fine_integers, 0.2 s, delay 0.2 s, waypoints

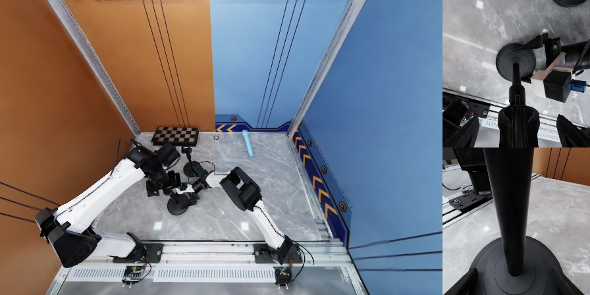R 224 157 29, -55 78 -30, 82 58 0, 78. L 210 170 194, 2 -1 -100, 34 -94 1, 85. Camera -56 -62 796, 64 0 -77, 0 -100 0
22380,15748,2876,-8879,-17153,-6461,7808,20980,17038,19353,30833,5440,237,8491

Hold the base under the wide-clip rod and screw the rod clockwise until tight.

22289,15534,1631,-9318,-17325,-6225,7802,20980,17038,19353,30807,5296,219,8353
